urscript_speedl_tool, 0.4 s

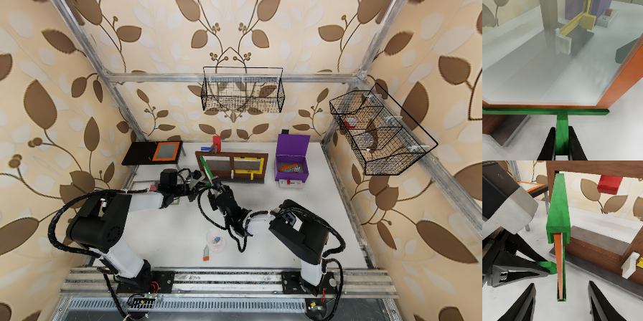R -118 687 396, -46 27 84, 87 -1 48, 52. L -174 733 432, 78 47 42, 48 0 -88, 10. Camera 801, 0 78 63, 100 0 0

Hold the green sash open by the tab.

speedl(in_tool([-0.008, -0.001, -0.030, 0.00, 0.00, 0.00]), a=5) # right
rq_move(119) # right
speedl(in_tool([0.000, 0.000, 0.000, 0.00, 0.00, 0.00]), a=5) # left
rq_move(238) # left
